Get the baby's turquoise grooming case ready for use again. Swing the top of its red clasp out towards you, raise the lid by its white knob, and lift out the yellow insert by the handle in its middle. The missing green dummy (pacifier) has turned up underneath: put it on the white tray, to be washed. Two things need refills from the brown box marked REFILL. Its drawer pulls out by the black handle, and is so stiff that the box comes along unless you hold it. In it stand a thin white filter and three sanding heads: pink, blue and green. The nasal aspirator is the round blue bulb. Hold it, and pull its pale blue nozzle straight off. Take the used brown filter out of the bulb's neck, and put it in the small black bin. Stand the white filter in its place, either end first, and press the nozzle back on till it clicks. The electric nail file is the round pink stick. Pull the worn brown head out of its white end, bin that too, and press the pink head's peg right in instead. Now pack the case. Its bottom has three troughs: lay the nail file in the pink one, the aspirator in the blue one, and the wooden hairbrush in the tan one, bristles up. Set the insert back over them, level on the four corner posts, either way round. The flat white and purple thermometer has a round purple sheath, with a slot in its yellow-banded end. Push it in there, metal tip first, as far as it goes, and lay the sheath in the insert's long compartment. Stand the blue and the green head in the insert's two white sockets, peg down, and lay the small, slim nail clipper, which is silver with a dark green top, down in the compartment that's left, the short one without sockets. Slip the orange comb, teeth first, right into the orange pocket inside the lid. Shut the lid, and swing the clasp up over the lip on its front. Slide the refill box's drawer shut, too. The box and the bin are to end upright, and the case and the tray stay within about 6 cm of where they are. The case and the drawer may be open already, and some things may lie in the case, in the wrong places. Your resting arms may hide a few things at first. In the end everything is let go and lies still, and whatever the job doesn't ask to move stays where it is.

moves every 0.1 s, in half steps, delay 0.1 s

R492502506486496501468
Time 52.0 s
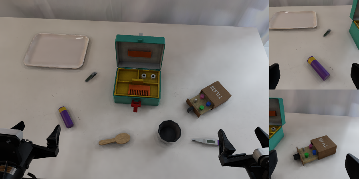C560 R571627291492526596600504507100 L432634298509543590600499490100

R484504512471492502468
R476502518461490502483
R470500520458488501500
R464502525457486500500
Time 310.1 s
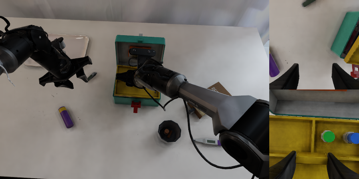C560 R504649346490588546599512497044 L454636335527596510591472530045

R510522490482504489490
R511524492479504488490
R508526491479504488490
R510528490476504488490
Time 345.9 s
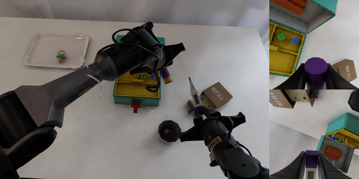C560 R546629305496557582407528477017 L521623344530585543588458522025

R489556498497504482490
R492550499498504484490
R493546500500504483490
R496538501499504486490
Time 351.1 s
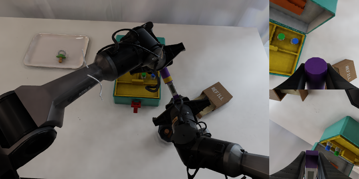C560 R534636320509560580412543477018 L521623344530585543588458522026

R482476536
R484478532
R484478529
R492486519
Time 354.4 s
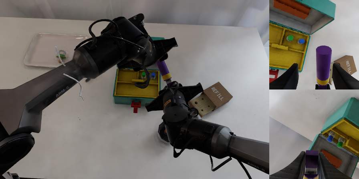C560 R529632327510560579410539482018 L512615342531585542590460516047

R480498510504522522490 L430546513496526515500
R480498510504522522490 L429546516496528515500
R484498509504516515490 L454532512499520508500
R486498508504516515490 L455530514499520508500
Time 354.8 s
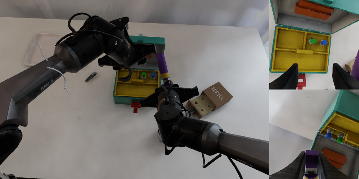C560 R526633328512561579404529493018 L498622344527590535595469504047

R484500509505518516490 L448534517499522508500
R480500510506522521490 L438540517498526511500
R484498509505516516490 L452532513498520507500
R486498508503516518490 L452532513499520508500
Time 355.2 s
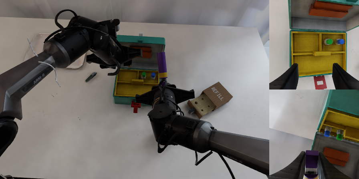C560 R524634329514560578402520502018 L489627347526592531597475493047

R483498508503518518490 L446538515499522508500
R482498509504522519490 L438548517497526512500
R485498506504516515490 L452540513496518508500
R486498508504516515490 L452544513496518508500
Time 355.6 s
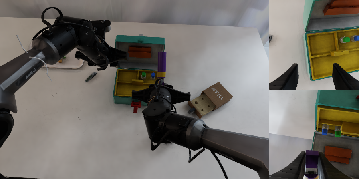C560 R521634330516561578401510512018 L479631350525593528596480480047

R483498508503518518490 L445550514494522512500
R480500510504522522490 L434558515494526515500
R485498506505516516490 L452548509493518510500
R486498508504516515490 L451548504492518509500
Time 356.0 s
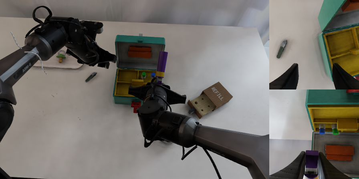C560 R519635331517561577402501521018 L469636353522594526594487469047

R483498508503518518490 L445552506490522510500
R480500510504522522490 L433558510490526513500
R485500506505516516490 L449548506490518510500
R485498506504518515490 L450544507493518510500
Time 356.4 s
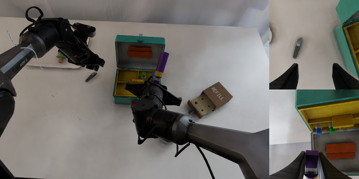C560 R516635332519562576405492530018 L459642356519596521591492458047

R483498508503518518490 L446544511494522512500
R482498509504522522490 L434550515492526513500
R485498506504516515490 L447542510493520510500
R485500506504516515490 L446542508493520510500
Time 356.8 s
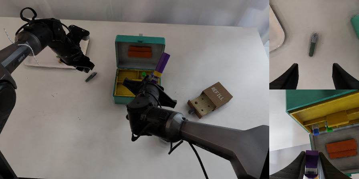C560 R514636333520563575410482539018 L450647359515597518586496448047

R483500508503518518490 L443546510494522512500
R482500509504522522490 L431550514494526515500
R485498506505516516490 L448542507493518510500
R480498507504520519490 L473528500494510505500
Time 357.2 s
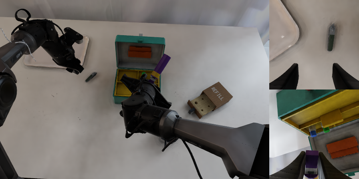C560 R512637333522564574416474547018 L440653361511598516579501438047

R476500511505526526490 L494518495494504502500
R471502512507532532490 L501512494
R470502510505534534490 L502512493
R470504510505534534490 L502514493
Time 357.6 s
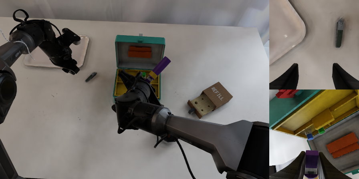C560 R508637335523565572428461558017 L438654362509598515577503436047

R470502510505534534490 L502514493494500499500
R470502510506534535490 L504512495
R470502510506534535490 L504508495
R468502511506534535490 L503504498
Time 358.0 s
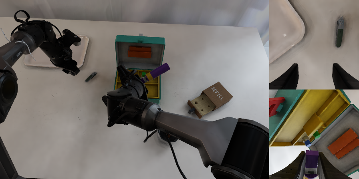C560 R503638336524568570448448568017 L438655362509599514577502436047

R468502511506534535490
R468502511506534535490
R470502510506534535490
R479500508504522525490
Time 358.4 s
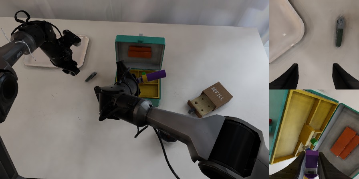C560 R498640338524570567473438574017 L438656362509599513577502436047

R482500509504520522490
R482498509503520520490
R479498508504522522490
R480498507504520522490
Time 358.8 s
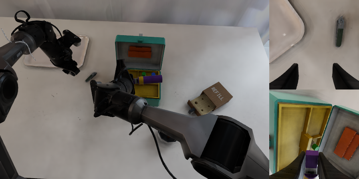C560 R495640339523572566489435575017 L438656362509599513577502436047

R482500509504520522490
R482500509504520522490
R483498508503518518490
R489496506503510510490
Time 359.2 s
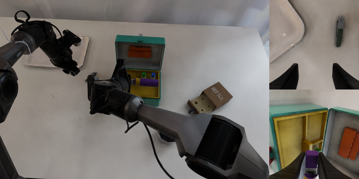C560 R492641340522573564505433574017 L438656362509599513577502436047

R494494505502506506490
R496494505
R496494505
R498494504
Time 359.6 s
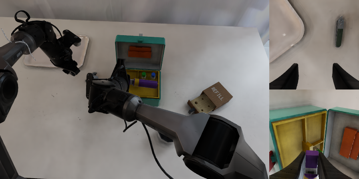C560 R492641340522574564509433574017 L438656362509599513577501436047

R498494504
R498496504
R500498503
hold
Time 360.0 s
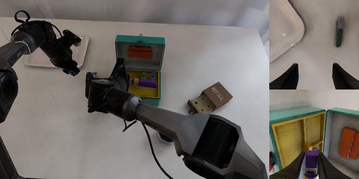C560 R491641340521574564510433574017 L438656362509599513577501436047

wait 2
R498518501
R498532501499502498490
R498542501
R497540502498500497490
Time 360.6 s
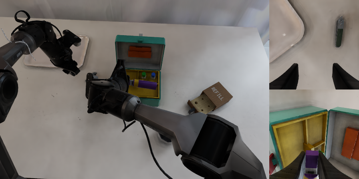C560 R491643340523574563511433574017 L438656362509599513577501436047

R497532502
R497520502
R497516502
R497516502
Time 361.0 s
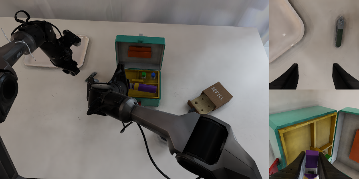C560 R491648340524575562511434575017 L438656362509599513577501436047

R500520503
R500522503
R501522502
R500516500
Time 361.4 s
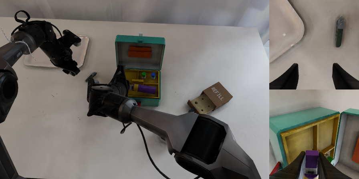C560 R491650340524575562511434574017 L438656362509599513577501436047

R500510500
R500506503
R498504501
R500504500
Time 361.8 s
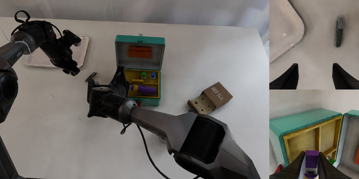C560 R491652340523575562511434574017 L438656362509599513577501436047

R500504500
hold
hold
hold
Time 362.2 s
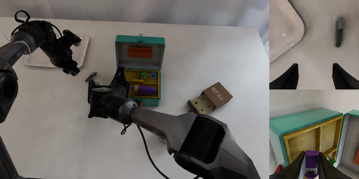C560 R491652340523574563510434574017 L438656362509599513577501436047

hold
hold
hold
R500500500499500498516 L500500500500500500489
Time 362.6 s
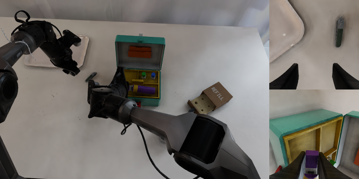C560 R491652340523574563510434574017 L438656362509599513577501436047

R500500500499500498516 L500500500500500500489
R500500500499500498512 L500500500500500500494
hold
hold
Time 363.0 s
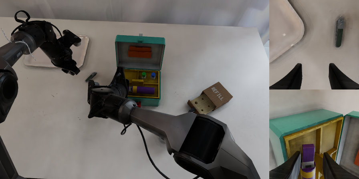C560 R491652340523574563510434575032 L438656362509599513577501436037

hold
R501470492504502505500
R500442483506502508500
R500430480508502511500
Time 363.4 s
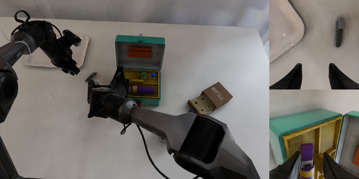C560 R491651340523574563510434574032 L438656362509599513577501436037

R531444484502502516500 L522500499500502500500
R560468490496502521500 L544502499
R575484496491502524500 L557502500500504500500
R581496504489504528500 L563504500500504500500
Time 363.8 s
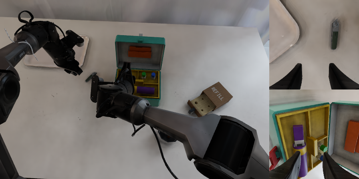C560 R497642337519575563515434574032 L442656361510599513576501435037

R581502504488504527500 L560502503
R582506503488502527500 L558500507503502500500
R557504502492500519500 L540496507
R555504504492500519500 L518496507
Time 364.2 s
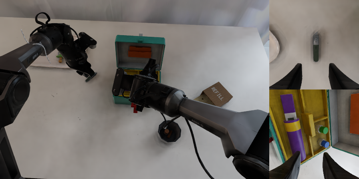C560 R511642338510581558525442577032 L452657360511599511575500433037

R562502503491500522500 L503494508
R577504502488500524500 L497494510
R557502502492500519500 L497494510
R555502504493500520500 L497494510
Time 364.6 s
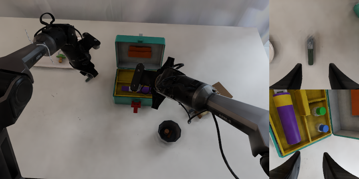C560 R523642339503585553531449580032 L454657360511599511574500433037

R562502503491502522500 L498496507
R575502504491502524500 L498498504
R557500502494502519500
R557500502494500519500
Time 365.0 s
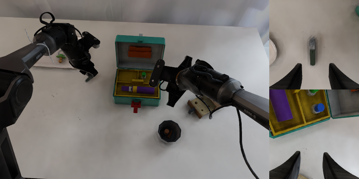C560 R534643340495588547537458583032 L454657361510599512574501433037

R564500505493502520500
R578500507491502522500
R559498506494502519500
R560500500493502518500
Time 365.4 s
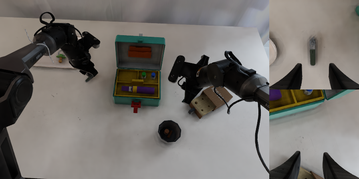C560 R546644341487590542542466584032 L454657361510599512574501433037

R569502498492502519500
R580504497488502521500
R560504497490502517500
R557504500490502517500
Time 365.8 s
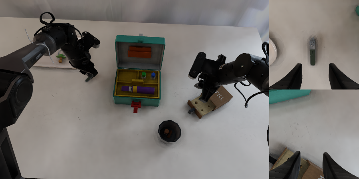C560 R558644341479590538546475585032 L454657361510599512574501433037

R565504504490504520500
R574504505488502521500
R558502504493502518500
R548500504494502515500
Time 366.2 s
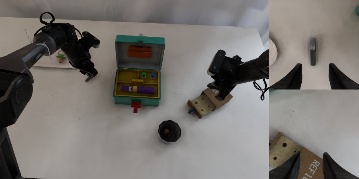C560 R569645341471590533549485586032 L454657361510599512574501433037

R541500502494502515500
R540500503494502515500
R534500502494502512500
R526500501496502511500
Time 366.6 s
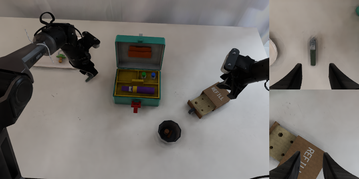C560 R577645342465589529550491586032 L454657361510599512574501433037

R521500502497502510500
R517500502499502508500
R517500502498502507500
R517500502498502507500
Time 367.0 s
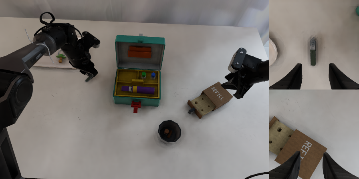C560 R581645342462588528551495586032 L454657361510599512574501433037

R517500502498502507500
R511500502499502506500
R504498502
hold
